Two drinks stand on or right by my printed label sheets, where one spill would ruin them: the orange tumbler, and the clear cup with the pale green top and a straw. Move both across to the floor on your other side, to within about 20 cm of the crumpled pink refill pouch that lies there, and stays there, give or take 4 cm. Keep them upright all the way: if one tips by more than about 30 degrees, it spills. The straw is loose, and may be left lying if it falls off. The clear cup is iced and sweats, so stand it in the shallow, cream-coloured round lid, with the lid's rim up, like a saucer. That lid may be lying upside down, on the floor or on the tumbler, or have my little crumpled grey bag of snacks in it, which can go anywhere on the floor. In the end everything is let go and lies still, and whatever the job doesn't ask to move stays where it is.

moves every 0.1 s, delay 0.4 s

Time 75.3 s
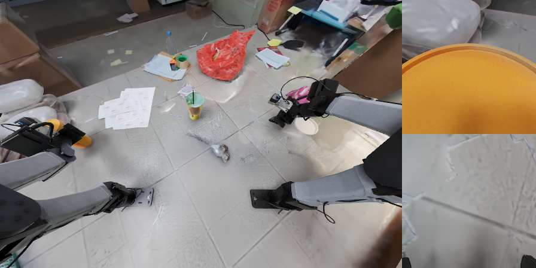C566 R590626337481583552557466575091 L344614300431544558564500576082

R417470497510498530500
R419470491508498530500
R420471487506498530500
R423472481503498531500
R425475478500499531500
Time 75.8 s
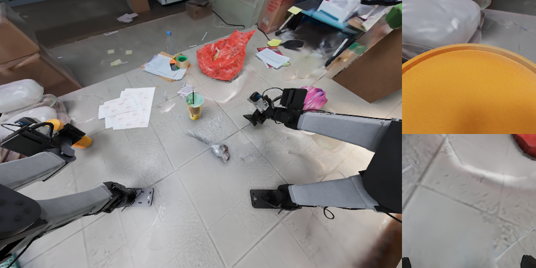C566 R555622340455561565561468572091 L344614300431544558564500576082

R436483478496500527500
R445490481494502524500
R463489490495504519500
R474489497496505515500
R488487505498506510500
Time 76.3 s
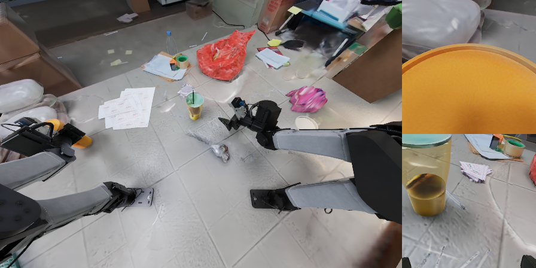C566 R520614330430532563561483577091 L344614300431544558564500576082

R494486509501506507500
R498485510502505505500
R498486510503504504500
R497485509504504503500
R497485509504504503500
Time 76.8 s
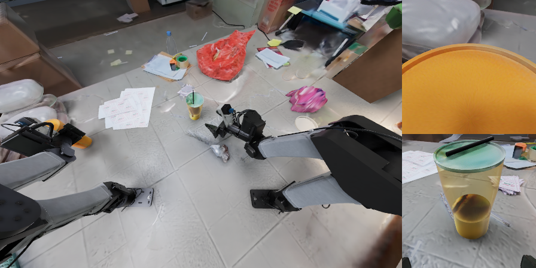C566 R507615323424524560562499579091 L344614300431544558564500576082

R497486508504503503500
R498487508503502503500
R497490506503501502500
R497491505
R497494503
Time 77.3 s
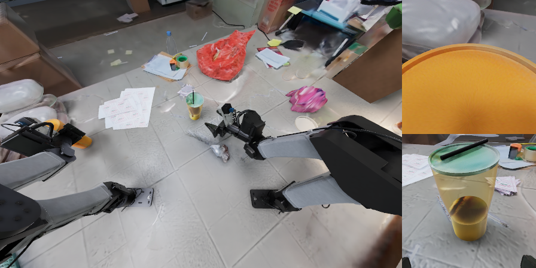C566 R507614323425522563564501576091 L344614300431544558564500576082

R499497501
hold
hold
hold
R495500503
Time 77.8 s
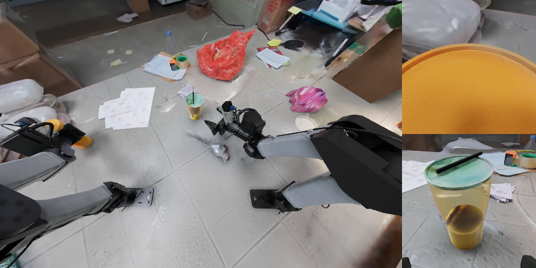C566 R507611325426520564566500575091 L344614300431544558564500576082

R491501505
R482504512
R476507517
R471509522
R471510524
R475512523498502499500
R479511521497502499500
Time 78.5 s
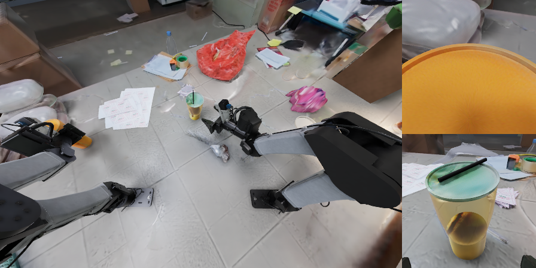C566 R502611328425518564565499576091 L344614300431544558564500577082

R484510517497502499500
R486509515
R488508512
R490510511
R493509508
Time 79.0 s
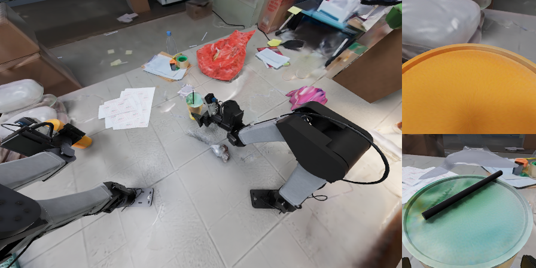C566 R490612337425517564565499576091 L344614300431544558564500577082

R495509506
R498509503
R500508501
R501508500498500498500
R501508500498500498500
